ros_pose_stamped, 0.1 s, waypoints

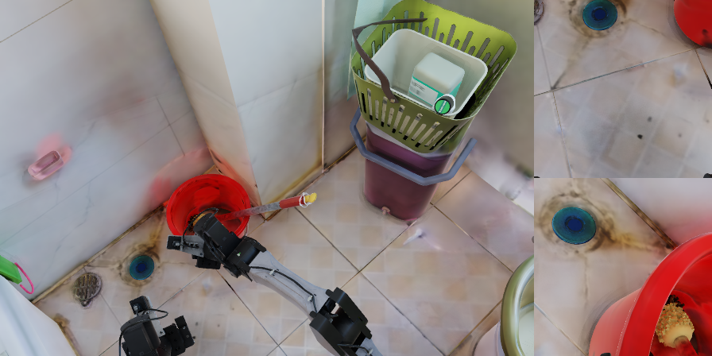R 502 149 177, 53 54 -65, 84 -42 33, 19. L 299 261 234, 59 7 -80, 11 -99 -1, 92. Camera -1 -17 1306, 49 -5 -87, -29 -95 -10
right_pose: {position: {x: 0.5016, y: 0.1491, z: 0.1771}, orientation: {x: -0.736, y: -0.534, z: -0.411, w: 0.072}}
right_gripper: {position: 0.0186}
left_pose: {position: {x: 0.2986, y: 0.2612, z: 0.2342}, orientation: {x: -0.948, y: -0.050, z: -0.315, w: 0.020}}
left_gripper: {position: 0.0917}

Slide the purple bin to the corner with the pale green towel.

right_pose: {position: {x: 0.5250, y: 0.1525, z: 0.1787}, orientation: {x: -0.711, y: -0.547, z: -0.433, w: 0.085}}
right_gripper: {position: 0.0000}
left_pose: {position: {x: 0.2986, y: 0.2609, z: 0.2342}, orientation: {x: -0.946, y: -0.046, z: -0.319, w: 0.017}}
left_gripper: {position: 0.0920}
